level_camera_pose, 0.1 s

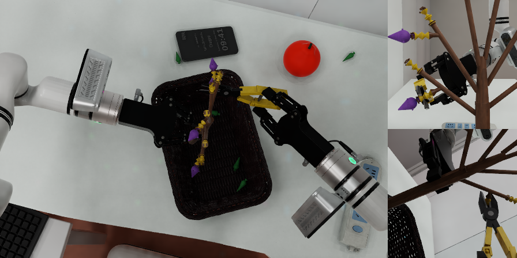R 125 753 234, -66 15 73, 24 -88 40, 38. L 4 783 195, 96 18 -21, -21 0 -98, 15. Camera 1005, 0 97 24, 100 0 0
R531688309434515573524412540038 L501696299596518479479500402015

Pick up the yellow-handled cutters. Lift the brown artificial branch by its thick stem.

R531688309434515574524412540000 L501696299596518479479500402000
